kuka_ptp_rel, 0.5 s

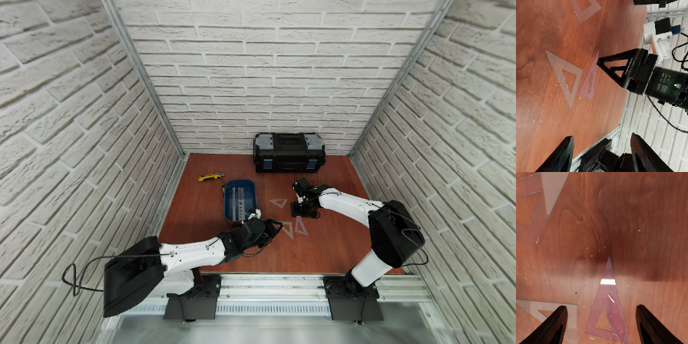R joints 29 100 62 -43 1 28, 292 -147 46, 13 6 -99, 1 -100 -5, 62. L joints -59 76 28 17 0 -89, 191 -18 121, 43 -74 -51, 26 -44 86, 56. Camera -48 65 799, 63 0 -78, 0 -100 1

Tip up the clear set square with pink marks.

R: PTP_REL {A1 -0.06, A2 -0.09, A3 0.04, A4 -0.15, A5 0.00, A6 -0.07}
R: GRIP(63.1)
L: PTP_REL {A1 0.02, A2 0.06, A3 -0.12, A4 0.27, A5 0.22, A6 0.15}
L: GRIP(55.8)
